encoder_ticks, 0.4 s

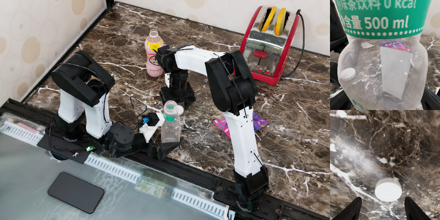R joints 55 121 91 -62 0 15, 227 17 30, -2 -1 -100, 64 -77 0, 62. L joints -99 109 12 80 -56 -13, 96 -10 69, 75 -65 -15, -66 -75 -2, 94. Camera -448 -230 929, 57 25 -79, 39 -92 0
2673,3421,3088,1347,2047,2218,62,923,3290,2190,2958,1407,1898,94

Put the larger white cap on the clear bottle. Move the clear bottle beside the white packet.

2667,3434,3069,1388,2048,2214,60,923,3290,2190,2958,1407,1898,94
